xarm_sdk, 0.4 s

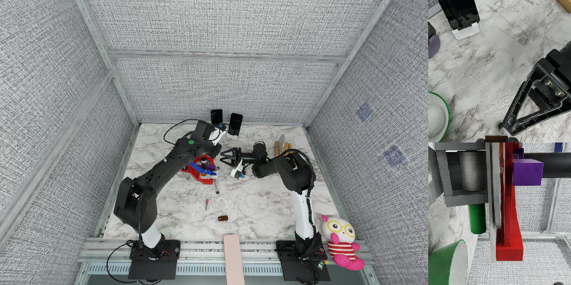R 399 19 122, 3 100 1, -2 -1 100, 54. L 396 48 217, 52 -48 -70, -69 -72 -2, 15. Camera -100 82 882, 62 -2 -79, 0 -100 2
right.set_servo_cartesian([398.7, 18.8, 122.2, 89.4, 1.1, 178.1])
right.set_gripper_position(462)
left.set_servo_cartesian([396.0, 48.5, 216.9, -178.6, -45.5, -44.7])
left.set_gripper_position(129)

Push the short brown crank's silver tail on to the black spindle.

right.set_servo_cartesian([401.9, 43.5, 124.0, 89.3, 1.3, 178.6])
right.set_gripper_position(465)
left.set_servo_cartesian([393.8, 50.4, 217.5, -178.6, -45.5, -45.2])
left.set_gripper_position(0)
